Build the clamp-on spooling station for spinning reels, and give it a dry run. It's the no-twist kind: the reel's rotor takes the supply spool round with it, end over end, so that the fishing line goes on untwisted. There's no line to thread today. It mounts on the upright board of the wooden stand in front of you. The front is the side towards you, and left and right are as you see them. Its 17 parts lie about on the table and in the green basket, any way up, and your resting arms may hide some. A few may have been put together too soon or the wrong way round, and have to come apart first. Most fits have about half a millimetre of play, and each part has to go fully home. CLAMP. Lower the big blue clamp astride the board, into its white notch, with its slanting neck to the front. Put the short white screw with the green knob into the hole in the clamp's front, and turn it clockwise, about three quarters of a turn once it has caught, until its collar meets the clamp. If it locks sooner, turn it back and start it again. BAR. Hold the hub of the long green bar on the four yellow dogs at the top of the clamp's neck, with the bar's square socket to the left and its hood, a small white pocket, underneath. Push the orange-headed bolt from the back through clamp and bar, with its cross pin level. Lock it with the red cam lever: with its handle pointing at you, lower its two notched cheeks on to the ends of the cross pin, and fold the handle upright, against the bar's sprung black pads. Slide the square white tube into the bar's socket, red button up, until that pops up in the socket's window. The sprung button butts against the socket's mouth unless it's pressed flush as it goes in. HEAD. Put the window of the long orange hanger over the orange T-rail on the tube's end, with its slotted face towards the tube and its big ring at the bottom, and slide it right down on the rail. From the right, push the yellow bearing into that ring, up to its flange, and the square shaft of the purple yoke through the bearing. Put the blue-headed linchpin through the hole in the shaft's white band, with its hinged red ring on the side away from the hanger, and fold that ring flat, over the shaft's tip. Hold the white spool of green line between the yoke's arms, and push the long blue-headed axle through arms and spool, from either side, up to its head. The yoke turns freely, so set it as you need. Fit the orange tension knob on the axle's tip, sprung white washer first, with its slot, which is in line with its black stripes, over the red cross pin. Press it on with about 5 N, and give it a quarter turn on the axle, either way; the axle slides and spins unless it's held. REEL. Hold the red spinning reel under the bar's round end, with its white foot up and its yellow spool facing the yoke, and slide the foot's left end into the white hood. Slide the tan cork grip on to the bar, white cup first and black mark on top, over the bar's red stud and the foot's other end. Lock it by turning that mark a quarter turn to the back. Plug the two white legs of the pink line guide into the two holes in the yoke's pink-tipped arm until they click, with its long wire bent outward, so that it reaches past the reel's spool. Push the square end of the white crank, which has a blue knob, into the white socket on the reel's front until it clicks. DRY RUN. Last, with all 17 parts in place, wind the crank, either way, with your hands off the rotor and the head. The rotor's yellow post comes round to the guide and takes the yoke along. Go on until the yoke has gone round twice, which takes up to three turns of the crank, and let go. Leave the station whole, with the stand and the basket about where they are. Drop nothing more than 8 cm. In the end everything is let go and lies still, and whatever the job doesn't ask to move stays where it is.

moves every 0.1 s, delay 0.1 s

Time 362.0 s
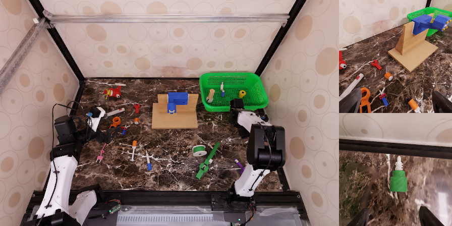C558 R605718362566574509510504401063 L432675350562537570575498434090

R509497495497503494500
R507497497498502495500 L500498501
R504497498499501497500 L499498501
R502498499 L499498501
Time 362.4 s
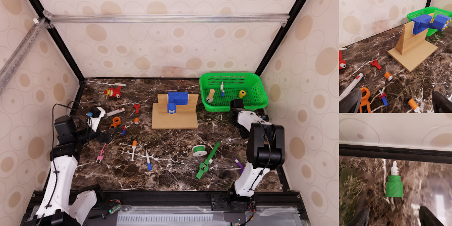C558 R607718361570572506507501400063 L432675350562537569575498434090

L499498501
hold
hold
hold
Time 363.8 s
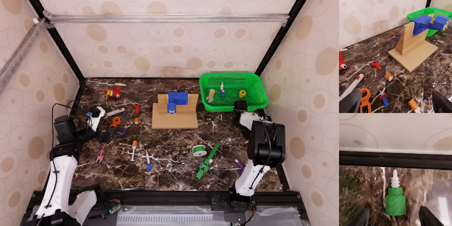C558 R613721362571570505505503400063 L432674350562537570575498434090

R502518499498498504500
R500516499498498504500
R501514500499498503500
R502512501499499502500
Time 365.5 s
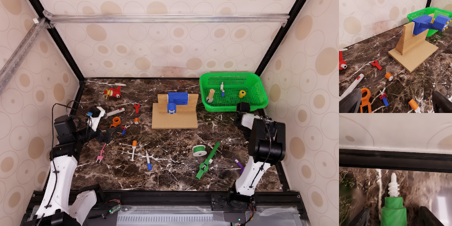C558 R616726361569572504505501400063 L432674350562537570575498434090

hold
R500500500500500499460
R500500500500500499460
R500500499500501499460
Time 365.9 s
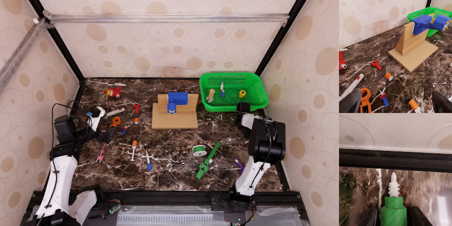C558 R616727362569572504505501400035 L432674350562537570575498434090

R501499499500501499473
R501499499500501499473
R501499499500501499473
hold
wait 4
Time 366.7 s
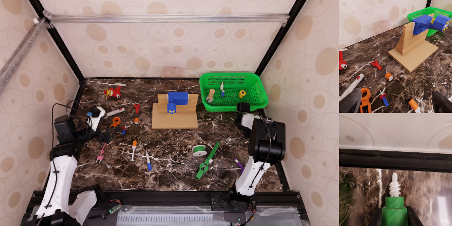C558 R616727362570572504505501400027 L432674350562537570575498434090

R498491500
R494483501
R492478503
R490475505500499500490
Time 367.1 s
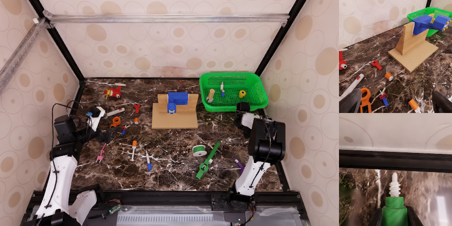C558 R615726361570572503504500400027 L432674350562537570575498434090

R487473508502496501490
R484471510504494503490
R472470509507489505490
R461470508508484507490
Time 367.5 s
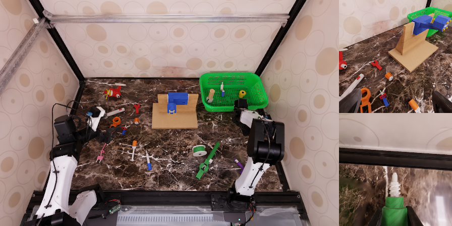C558 R612721364569572505507500400027 L432674350562537570575498434090

R462477505507484508490
R459484502507482509490
R458488502507480510490
R464490502506483509490
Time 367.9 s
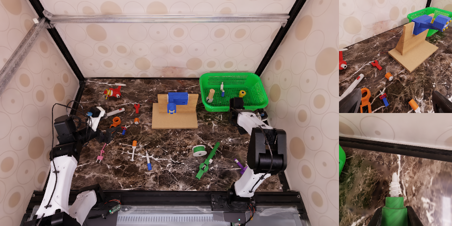C558 R602714364564574519520507402027 L432674350562537570575498434090

R460486506508481509490
R457485507510480510490
R463489504508483509490
R460487505509482509490
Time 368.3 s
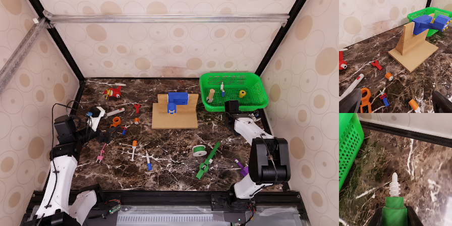C558 R591712364555577532535514407027 L432674350562537570575498434090

R457486507510480510490
R462489505508482509490
R459485506509481509490
R456484507510480510490
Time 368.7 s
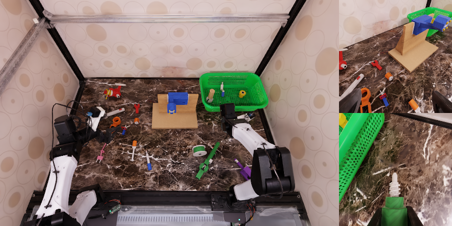C558 R581710365544578544546522414027 L432674350562537570575498434090

R461487505509482509490
R458485505510480509490
R456483506511479510490
R461485505509481509490
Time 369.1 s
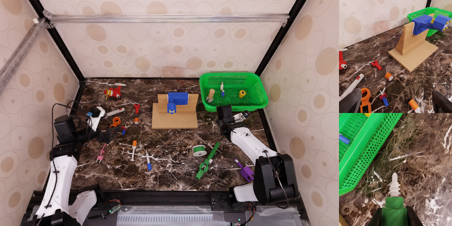C558 R571707365532577555557531423027 L432674350562537570575498434090

R457482505510480510490
R454480506511479510490
R459483504510481509490
R456481504511480510490
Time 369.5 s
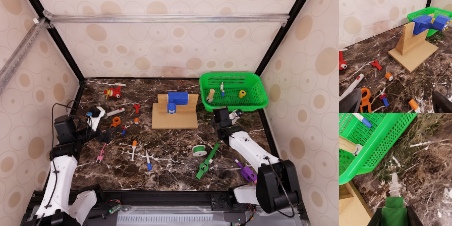C558 R560705366517576563565539435027 L432674350562537570575498434090

R454479504512478510490
R459481503511481509490
R456478504513479510490
R453476504514478511490
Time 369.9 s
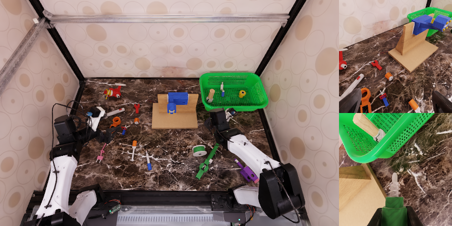C558 R550703366503573569571547448027 L432674350562537570575498434090

R458478503512480509490
R454476503513478510490
R451475503513477511490
R458478501512480510490
